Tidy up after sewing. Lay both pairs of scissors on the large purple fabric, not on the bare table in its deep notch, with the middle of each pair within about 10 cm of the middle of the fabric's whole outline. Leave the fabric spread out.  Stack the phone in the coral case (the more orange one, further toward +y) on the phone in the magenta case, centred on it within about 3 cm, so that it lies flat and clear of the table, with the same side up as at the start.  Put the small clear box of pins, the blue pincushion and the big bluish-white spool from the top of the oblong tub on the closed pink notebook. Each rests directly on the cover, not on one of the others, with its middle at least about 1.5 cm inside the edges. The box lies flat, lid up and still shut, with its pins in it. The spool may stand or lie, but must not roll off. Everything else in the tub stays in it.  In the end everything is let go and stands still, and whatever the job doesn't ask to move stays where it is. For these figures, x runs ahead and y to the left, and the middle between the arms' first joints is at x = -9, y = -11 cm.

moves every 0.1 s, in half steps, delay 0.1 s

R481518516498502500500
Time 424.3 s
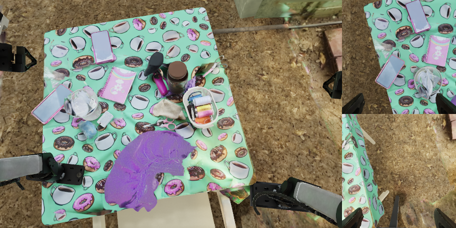C571 R613630317502588547599503490093 L392630338506590544600498491093

R463534532498506500500
R465536532498506500500
R465538538498512500492
R466538545500516500492
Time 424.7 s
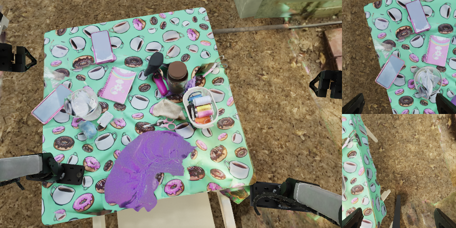C571 R606634321501589545600503491089 L392630338506590544600498491093

R457550552498516500500
R453556555498518502500
R457554556498520500500
R457550556500520500500
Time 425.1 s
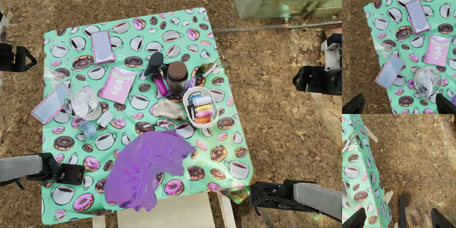C571 R597643328502591542599503488086 L392630338506590544600498491093

R457550558500520500493
R457552556500522500493
R455552555500522500500
R453552553500520498500
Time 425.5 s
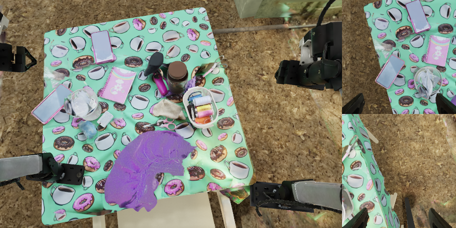C571 R588651337504591541598503483079 L392630338506590544600498491093

R455554553500520498500
R455552553500520498500
R455550555500520498495
R453544559502520500495
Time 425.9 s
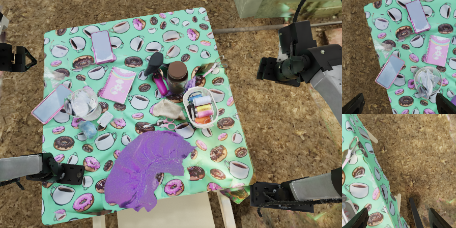C571 R580662343507593536597502477077 L392630338506590544600498491093

R452538561504518500500
R452538559504518500500
R451540557504518498500
R451542555502518498500
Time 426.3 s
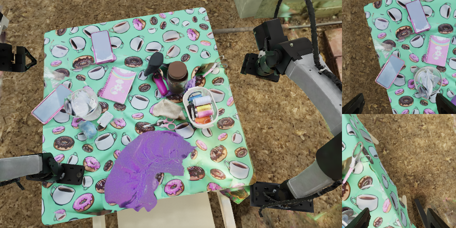C571 R571670352509593536596502472074 L392630338506590544600498491093

R451546555502518498500
R451546553500518498500
R451548551500516496500
R453548549500516496500
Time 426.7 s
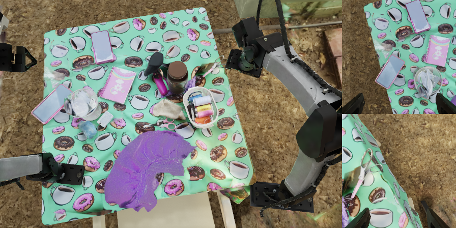C571 R561678362510593535594503466074 L392630338506590544600498491093

R460546540497514494500
R469542531497514494500
R476536522495512494500
R489526511495510492500
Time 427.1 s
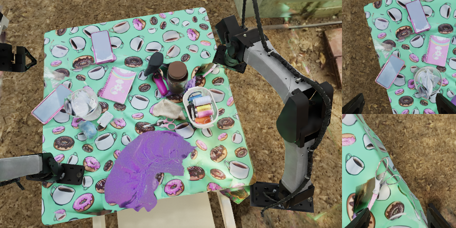C571 R553684369511593535592504462074 L392630338506590544600498491093

R493522507495510492500
R494520503495508492500
R494522503495508492500
R494524501493506493500
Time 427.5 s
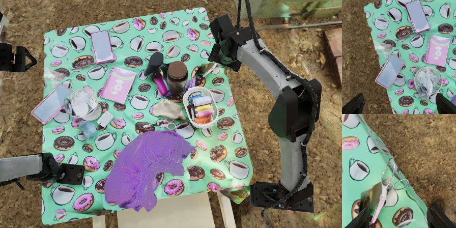C571 R551686371512593535591504460074 L392630338506590544600498491093

R496524500493506493500
R498522500493506493500
R498522498495506492500
R500520498495504490500
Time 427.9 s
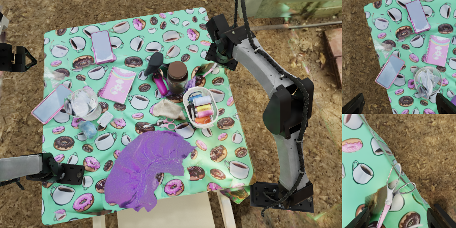C571 R549688374512593535591504458074 L392630338506590544600498491093

R501518494495504490500
R505514493495504492500
R509512491495504492500
R509512491495504492500
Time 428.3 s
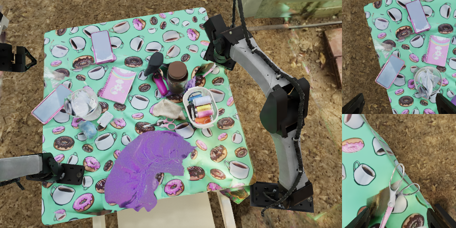C571 R548689374512593535591504458074 L392630338506590544600498491093

R509512491495504492500
R509512491495502492500
R507510493495502492500
R504508496497502494500
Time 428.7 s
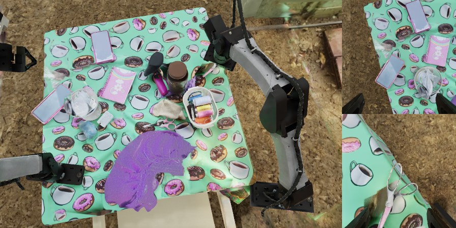C571 R549690373514593533590501457074 L392630338506590544600498491093

R502504496
hold
hold
hold
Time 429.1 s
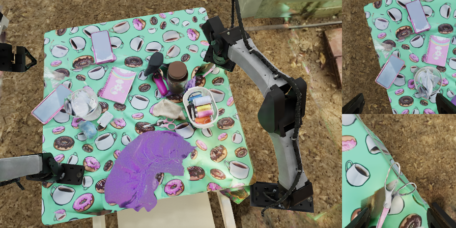C571 R549690373516593533590500456074 L392630338506590544600498491093

hold
R511514509
R518526516
R518526518
R516534519
R514540519
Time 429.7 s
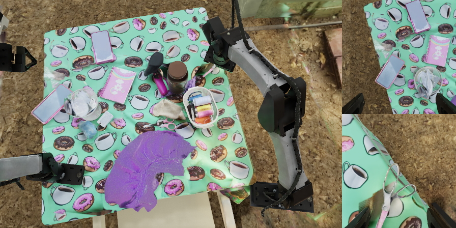C571 R550692374517593532590499456074 L392630338506590544600498491093

R512538519
R508534517
R508530515
R507526513
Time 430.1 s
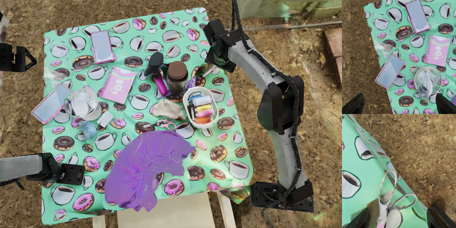C571 R551696375517593532590499456074 L392630338506590544600498491093

R507528513
R507528513
R505530514
R505524510
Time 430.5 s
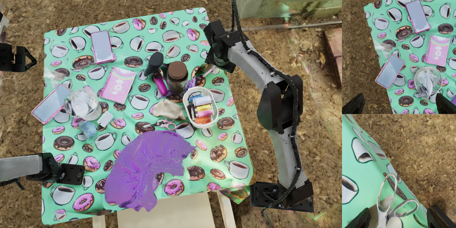C571 R551699376517593532590499456074 L392630338506590544600498491093

R505518510
R505512508
R505512508
R505512508
R505512506
